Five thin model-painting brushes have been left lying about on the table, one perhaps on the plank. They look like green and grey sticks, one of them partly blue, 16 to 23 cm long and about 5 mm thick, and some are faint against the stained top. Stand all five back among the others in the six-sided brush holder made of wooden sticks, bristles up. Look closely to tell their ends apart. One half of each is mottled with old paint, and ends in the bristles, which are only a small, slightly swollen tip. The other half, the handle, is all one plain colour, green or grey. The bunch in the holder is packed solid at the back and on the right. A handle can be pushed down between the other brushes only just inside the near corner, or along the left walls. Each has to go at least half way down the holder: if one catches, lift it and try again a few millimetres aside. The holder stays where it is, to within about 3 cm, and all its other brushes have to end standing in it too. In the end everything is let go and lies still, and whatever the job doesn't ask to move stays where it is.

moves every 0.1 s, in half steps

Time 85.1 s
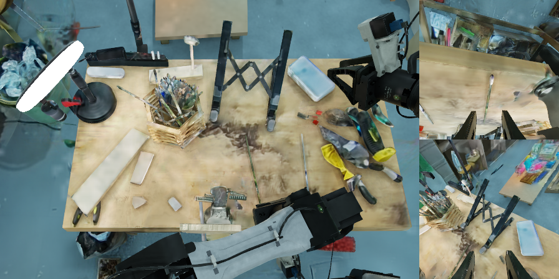C568 R556640345437548561575520563036 L532692285486594531403494475030

L504496502
hold
hold
hold
hold
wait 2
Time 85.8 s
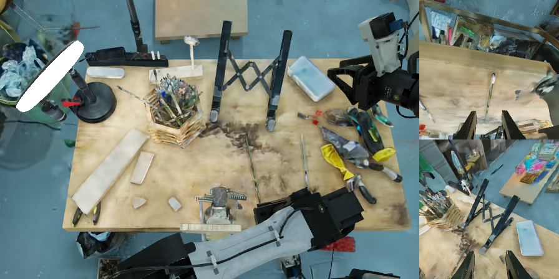C568 R556640345437548561575520563036 L533692285486594531403494476030

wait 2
L496510502
L494522504500502500500
L488534505
L478544505500504504500
L476542505
L478536503
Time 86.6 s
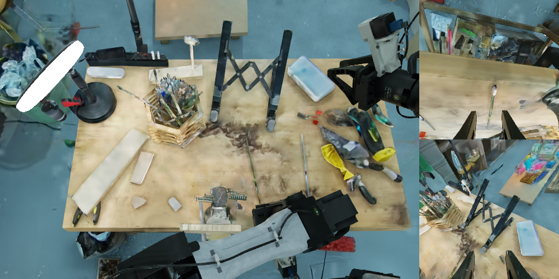C568 R556640345437548561575520563036 L532697285488594533402495479030

L484530503
L482530505
L482530505
L480530505498500504500
L480528503
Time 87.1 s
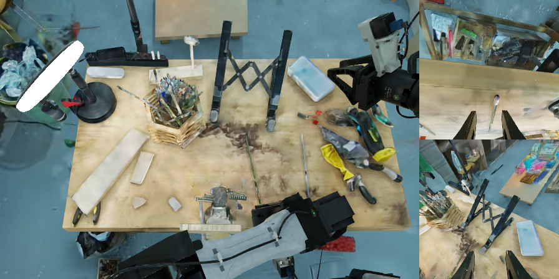C568 R556640345437548561575520563036 L533700286489594533402495480030

L478526501
L478526501498498504494
L478526501498498504494
L478528501498498504488
L476530499498496504491
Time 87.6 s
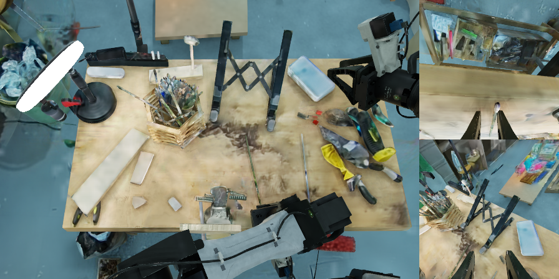C568 R556640345437548561575520563036 L533701286490594534402496481018

L472530497496496506489
L470530495496496506493
L468530493494496508500
L468528493494496508500
L468528493494496508500
L468528493494496508500
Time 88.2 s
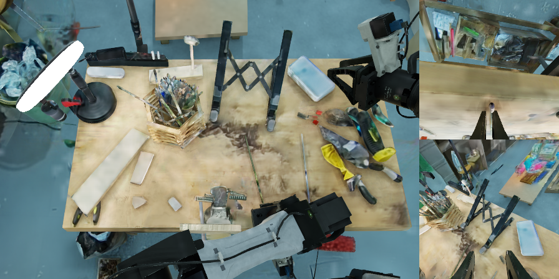C568 R556640345437548561575520563036 L533701287491593535402497481008

L468528493494496508492
L468528493494496508492
L468528491494496508500
L470528491492496508500
L472528491492498508500
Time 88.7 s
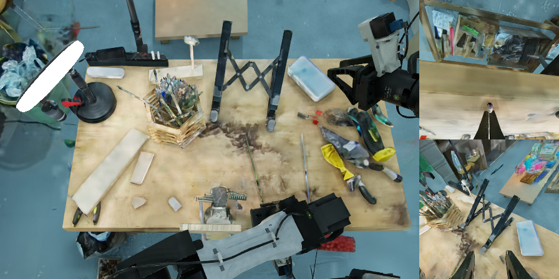C568 R556640345437548561575520563036 L533701287491593536402498481003

L472528491492498508498
L472528491492496508498
L472528491492496508498
L472528491492496508498
L474528493492498508498
L474528493492498506498
L474528493492496506498
L472528491492496508498
L472528491492496508498
L474528491492496508498
L492504494498498504498
L510480494506500500498
L516458493510496496498
L530436495513490489498
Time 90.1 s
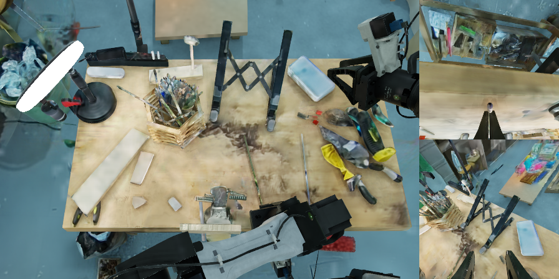C568 R556640345437548561575520563036 L532700286488592537402495480003

L534418506511474474498
L533406518508462460498
L525396531504448448498
L522380535503440438498
L516370543499434430498
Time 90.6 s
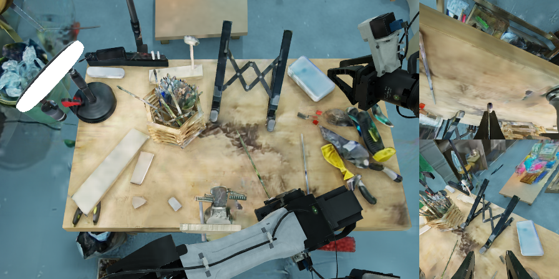C568 R556640345437548561575520563036 L535688290496592538410514458003

L514370541497432428498
L508374538493434428498
L510378539493434428498
L506376538493434428498
L502374538493434426498
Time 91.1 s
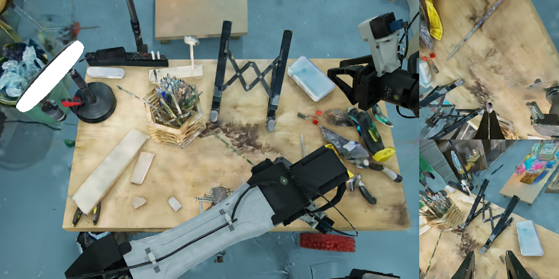C568 R556640345437548561575520563036 L534671299513591539444539427003

L496372540493434426498
L488374540493434428498
L478382541493434428498
L472388543493436430498
L458400544491438430498
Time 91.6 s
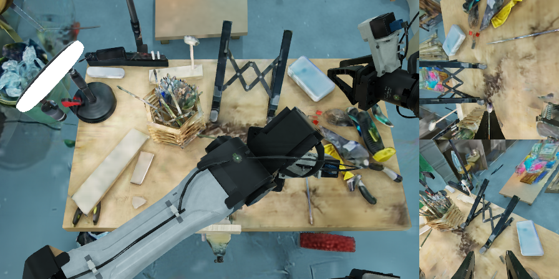C568 R556640345437548561575520563036 L529652310531582547497551414003

L450412546489440431498
L444418545489442431498
L444418547489446429498
L444410547491448430498
L444404547491448430498
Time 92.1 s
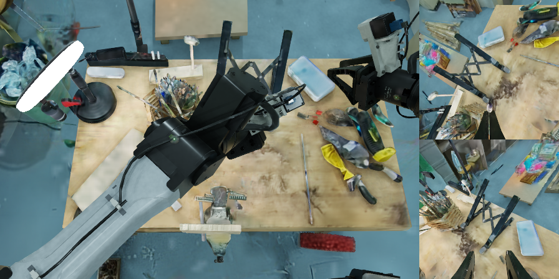C568 R556640345437548561575520563036 L517639324541569560548539422003

L448394546493448432498
L450386544495448432498
L450372548499448432498
L448352550505446428498
L430358547507448430498
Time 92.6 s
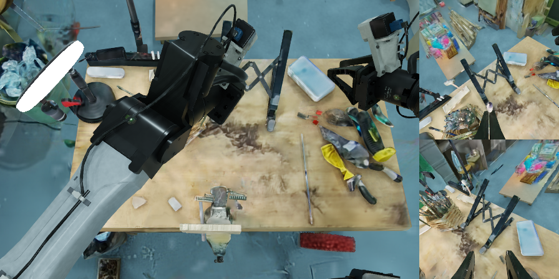C568 R556640345437548561575520563036 L506624336540557572582514444003

L412376542507450434498
L395408527507458444498
L393424511510468452498
L406458488508482466498
L425492479505492476498
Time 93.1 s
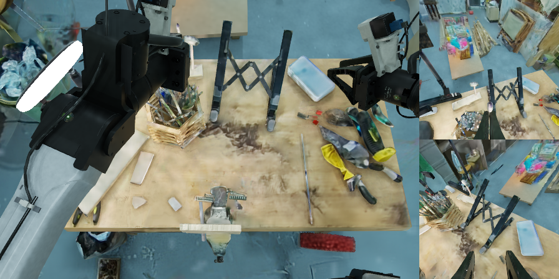C568 R556640345437548561575520563036 L484615343532545583594492468003

L449516478503498484498
L463524480503502488498
L477514481504504490498
L485500481504504492498
L493482482506504492498
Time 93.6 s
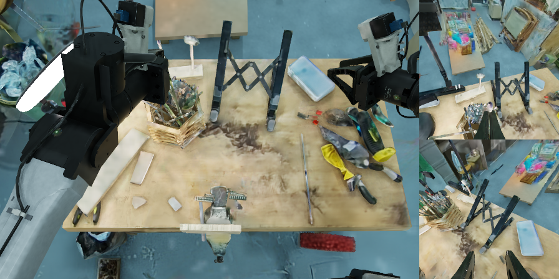C568 R556640345437548561575520563036 L478624342532546583595488470003

L497472484508504492498
L497468486508504492498
L497470486508504494498
L497470486508502494498
L497472486508502494498
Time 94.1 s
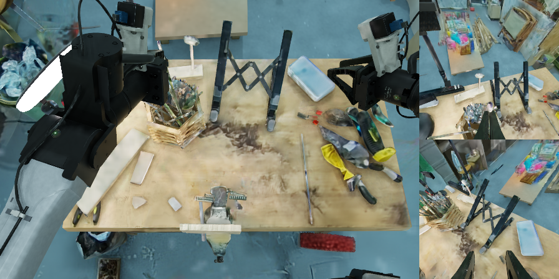C568 R556640345437548561575520563036 L478624342533546583594488469003

L497472486508502494498
L497470488508502494498
L497470488508502494498
L497470488508502494498
L497470488508502494498
L497470488508502494498
L497470488508502494498
L499474488506502494498
L498486492
hold
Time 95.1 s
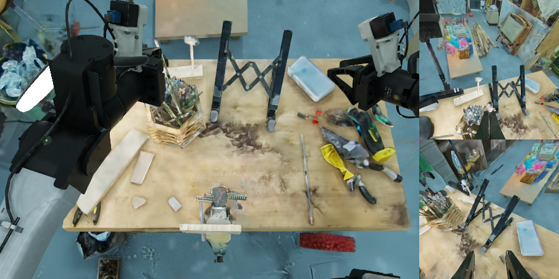C568 R556640345437548561575520563036 L477620340535542584594487468003

hold
hold
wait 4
L500504500
L500512500
L500514500
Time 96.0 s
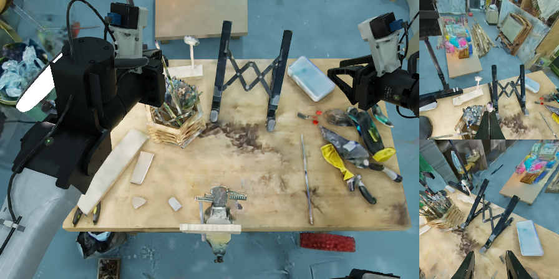C568 R556640345437548561575520563036 L477621340535542584594486468003

L500514498
L500512498
L500510498
L498512498
L500512498
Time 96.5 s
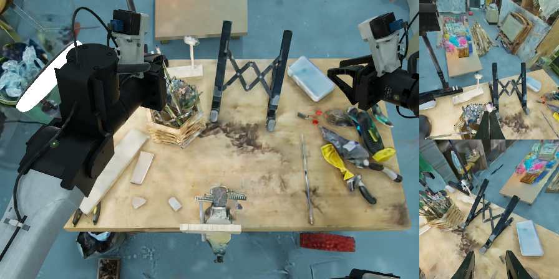C568 R556640345437548561575520563036 L477625340535542584594486468003

L500512498
L500510500
L500512500
L500510498
L500514498
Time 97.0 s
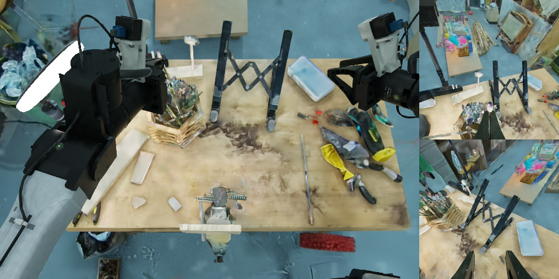C568 R556640345437548561575520563036 L477628340535542584594486468003

L500512498
L500510498
L500512498
L500512498
L500512498
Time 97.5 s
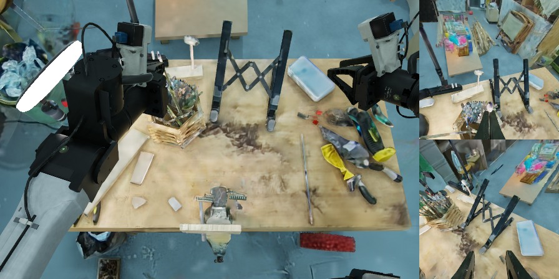C568 R556640345437548561575520563036 L477631340535542584594486468003

L500512498
L502512500
L502512498
L502512498
L504514498
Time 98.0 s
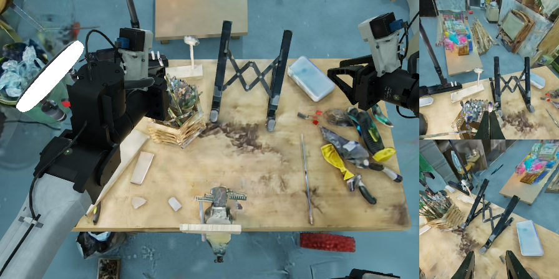C568 R556640345437548561575520563036 L477634340535542584594486468003

L504512500
L504514498
L502516500
L502514498
L504514500
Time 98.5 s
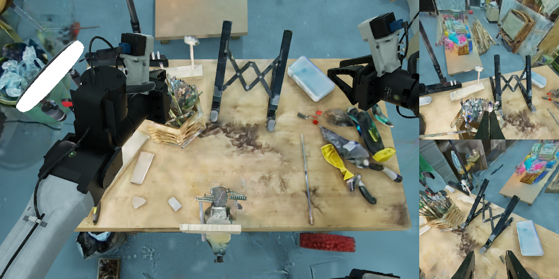C568 R556640345437548561575520563036 L477636340535542584594486468003

L504516500
L502516500
L502520500
L504520500
L504518500
